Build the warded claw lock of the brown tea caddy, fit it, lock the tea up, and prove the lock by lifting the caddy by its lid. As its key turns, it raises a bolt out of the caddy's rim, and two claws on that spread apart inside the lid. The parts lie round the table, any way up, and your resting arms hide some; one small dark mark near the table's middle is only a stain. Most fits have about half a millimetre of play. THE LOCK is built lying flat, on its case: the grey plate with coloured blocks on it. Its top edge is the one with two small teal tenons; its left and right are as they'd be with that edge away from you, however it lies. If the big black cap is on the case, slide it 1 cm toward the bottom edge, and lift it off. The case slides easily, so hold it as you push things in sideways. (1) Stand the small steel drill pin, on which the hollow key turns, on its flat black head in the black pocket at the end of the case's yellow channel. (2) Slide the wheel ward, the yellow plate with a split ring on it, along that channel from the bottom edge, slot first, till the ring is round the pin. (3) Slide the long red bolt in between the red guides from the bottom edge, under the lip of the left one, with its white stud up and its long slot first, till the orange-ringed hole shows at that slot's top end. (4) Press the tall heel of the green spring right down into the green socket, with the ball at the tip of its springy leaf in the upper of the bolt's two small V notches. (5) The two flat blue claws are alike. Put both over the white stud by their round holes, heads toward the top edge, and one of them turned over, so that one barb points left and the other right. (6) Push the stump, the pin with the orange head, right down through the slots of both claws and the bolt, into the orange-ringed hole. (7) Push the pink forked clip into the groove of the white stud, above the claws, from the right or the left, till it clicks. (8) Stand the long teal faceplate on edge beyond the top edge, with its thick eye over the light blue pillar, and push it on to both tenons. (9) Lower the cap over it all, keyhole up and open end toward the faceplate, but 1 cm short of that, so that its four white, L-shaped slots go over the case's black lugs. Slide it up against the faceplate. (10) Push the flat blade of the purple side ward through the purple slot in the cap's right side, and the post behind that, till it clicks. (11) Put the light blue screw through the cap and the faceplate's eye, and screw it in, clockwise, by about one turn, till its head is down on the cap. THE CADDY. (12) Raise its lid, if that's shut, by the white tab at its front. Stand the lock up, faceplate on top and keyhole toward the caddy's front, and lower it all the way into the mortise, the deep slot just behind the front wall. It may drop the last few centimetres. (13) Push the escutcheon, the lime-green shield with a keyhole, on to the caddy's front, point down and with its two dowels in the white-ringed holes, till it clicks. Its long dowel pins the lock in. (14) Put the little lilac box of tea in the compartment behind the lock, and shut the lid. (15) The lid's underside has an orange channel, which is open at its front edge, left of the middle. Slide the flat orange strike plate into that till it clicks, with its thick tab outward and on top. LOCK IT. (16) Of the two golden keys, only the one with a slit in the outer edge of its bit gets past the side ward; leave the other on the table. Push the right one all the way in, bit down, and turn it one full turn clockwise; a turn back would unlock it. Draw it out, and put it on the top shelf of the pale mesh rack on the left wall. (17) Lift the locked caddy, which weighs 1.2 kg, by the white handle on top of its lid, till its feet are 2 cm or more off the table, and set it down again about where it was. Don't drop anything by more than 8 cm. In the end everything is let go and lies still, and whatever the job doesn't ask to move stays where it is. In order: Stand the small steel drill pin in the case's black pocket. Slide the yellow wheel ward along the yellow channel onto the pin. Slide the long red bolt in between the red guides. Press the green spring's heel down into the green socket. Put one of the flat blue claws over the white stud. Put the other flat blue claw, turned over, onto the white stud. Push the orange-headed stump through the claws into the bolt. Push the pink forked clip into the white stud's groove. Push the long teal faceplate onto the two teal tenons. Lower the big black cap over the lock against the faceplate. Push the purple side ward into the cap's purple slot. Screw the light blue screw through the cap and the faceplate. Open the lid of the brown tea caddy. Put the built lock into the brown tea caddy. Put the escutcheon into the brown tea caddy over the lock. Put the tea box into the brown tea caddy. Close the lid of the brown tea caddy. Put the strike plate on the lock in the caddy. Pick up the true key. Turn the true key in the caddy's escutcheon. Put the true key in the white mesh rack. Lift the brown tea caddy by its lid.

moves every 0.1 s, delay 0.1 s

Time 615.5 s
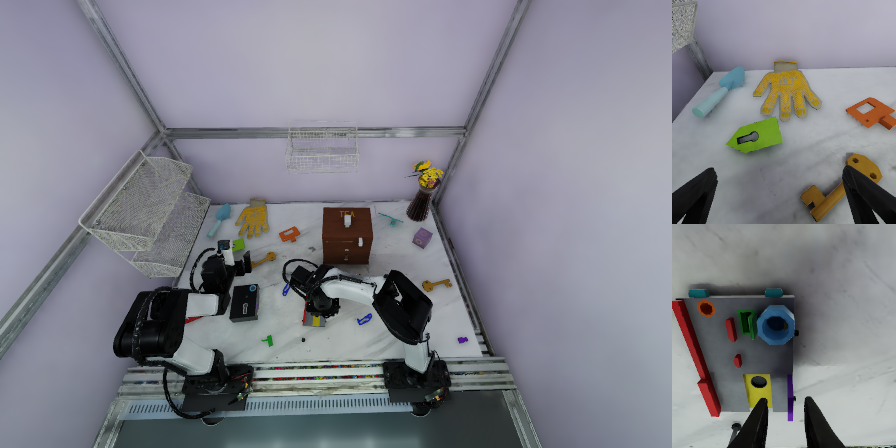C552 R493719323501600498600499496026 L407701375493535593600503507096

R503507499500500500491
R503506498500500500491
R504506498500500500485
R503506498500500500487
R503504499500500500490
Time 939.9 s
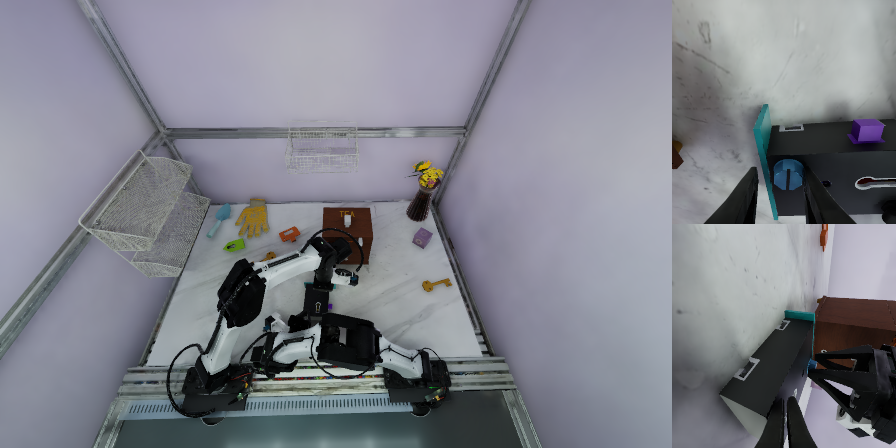C552 R478715323523541588509409540001 L494715346499600504490504401033

R504532490490503500500 L498502496
R504532490490503500500 L498502497
R504532490490503500500 L498502497
R504532490490504500500 L498502498
R504532490490503500500 L499502498
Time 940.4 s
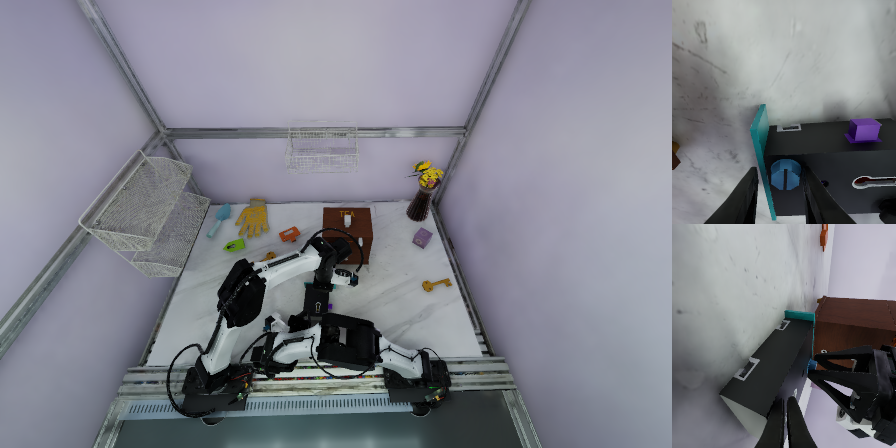C552 R478715323523541588509409540001 L494715345499600504490503401033

R504532490490503500500 L499502499
R504532490490503500500 L499502499
R504532490490503500500 L499502500
R504532490490503500500 L499502499
R504532490490504500500 L499502499
R504532490490504500500 L499502500
R504532490490503500500 L499502500
R504532490490503500500 L499502500
R504532490490504500500
R504532490490503500500
R504532490490503500500
R503516496495502500500 L500499499
R501500502500500500500 L500497498
R502496501 L500490498499500500500
R502494500498501500500 L501482498
R498480496500500500500 L494471488500499499500
R495465493 L487461479501497497500
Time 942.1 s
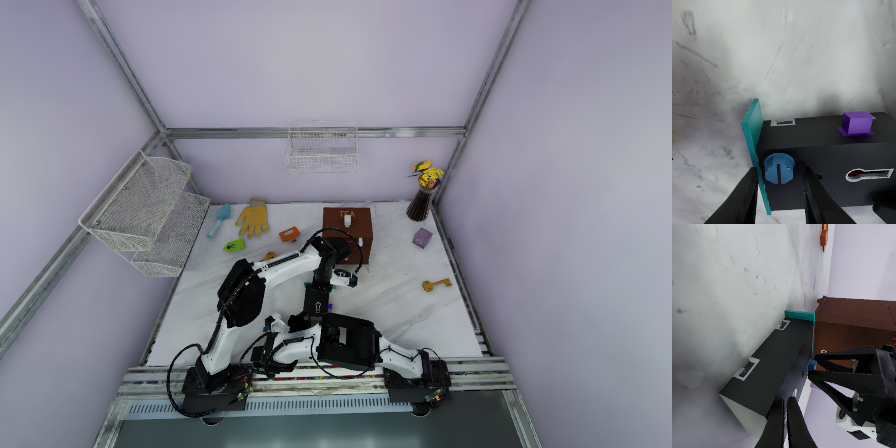C552 R478715323524541588508409540001 L493714344497600502490501401033

R514457482500504509500 L486466479501484497500
R534455470500508518500 L490475486502472496500
R559459465499513526500 L497490496502462496540
R570467466497517531500 L497502499500456498540
R571472477497520535538 L499503503501453497540
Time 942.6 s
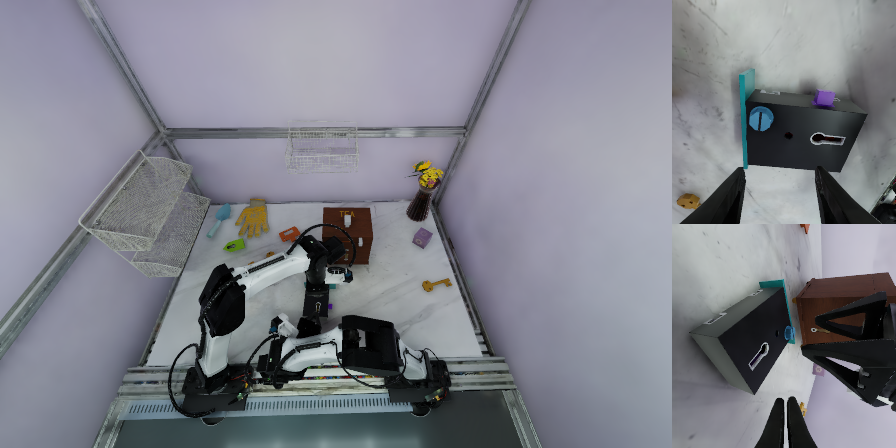C552 R490701315523545586523412540001 L488705339498600503514503401063

R568474485498521538538 L501501506502452496523
R559474498500521540520 L502501506503452496513
R554475507502520541500 L502500506503452495500
R544474522505518541500 L502500507504451495500
R536474534507517540500 L502499508504451495500
